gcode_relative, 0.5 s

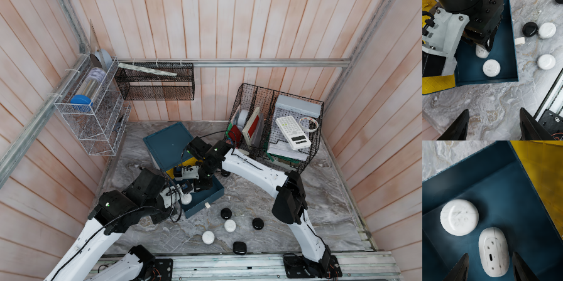R 277 120 129, -2 39 -92, 100 4 0, 50. L 163 196 234, 44 -28 -86, -85 -43 -29, 58. Camera -111 66 888, 63 -1 -78, -2 -100 0

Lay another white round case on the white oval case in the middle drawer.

T1 G91 G1 X3.9 Y-39.6 Z32.6 A2.3 B-1.4 C-1.9 S48.9
T2 G91 G1 X-11.1 Y-35.8 Z-18.9 A2.7 B3.2 C-11.8 S57.4
